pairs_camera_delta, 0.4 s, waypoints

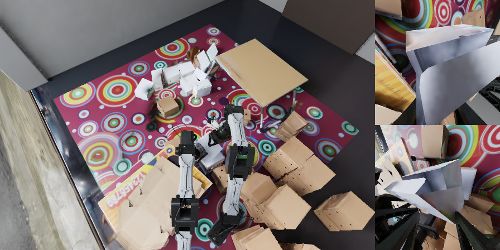R 145 98 1048, -39 63 67, 78 -17 60, 66. L 80 163 1031, 50 22 84, 69 -69 -23, 49. Camera 1260, 0 -51 -86

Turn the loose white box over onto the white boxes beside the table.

R: position x=+21 y=+6 z=+15 rotation rx=-0.6 ry=-1.0 rz=-1.6 grip=-1 | L: position x=+18 y=-26 z=+15 rotation rx=+5.1 ry=+0.7 rz=-0.2 grip=-1
